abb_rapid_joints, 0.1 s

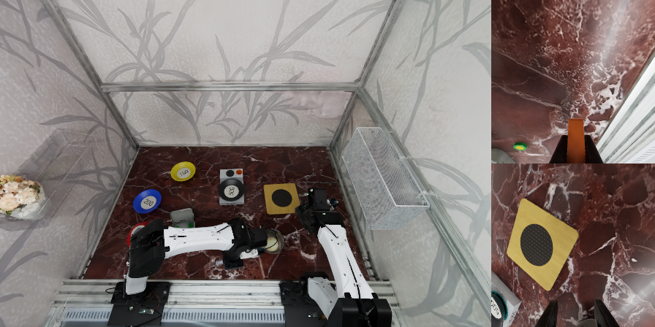R joints 0 59 42 -44 0 60, 256 -308 122, 48 -1 -88, -77 -48 -42, 35. L joints -73 116 88 -73 -1 6, 103 -15 60, -3 19 -98, -98 -18 0, 12. Camera -107 -85 905, 63 1 -78, 1 -100 -1
T_ROB_R: MoveAbsJ [0.1,59.4,42.1,-44.0,0.0,60.1], vmax, fine, tool0;
T_ROB_R: g_MoveTo 35.1;
T_ROB_L: MoveAbsJ [-73.2,116.1,88.3,-72.7,-1.3,6.4], vmax, fine, tool0;
T_ROB_L: g_MoveTo 12.3;

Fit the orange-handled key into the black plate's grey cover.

T_ROB_R: g_MoveTo 35.6;
T_ROB_L: MoveAbsJ [-73.2,116.4,89.1,-73.6,-1.3,6.4], vmax, fine, tool0;
T_ROB_L: g_MoveTo 6.9;
